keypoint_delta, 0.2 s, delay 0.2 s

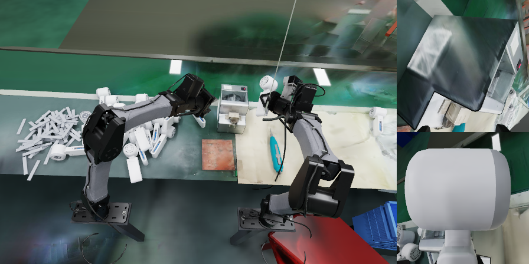R 280 630 577, -35 46 82, 80 60 0, 22. L 72 691 594, 63 61 48, 49 -79 37, 54. Camera 851, 2 84 55, 100 -2 0

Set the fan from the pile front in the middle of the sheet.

R542501507558569480530528480 L515517498420578509392530497
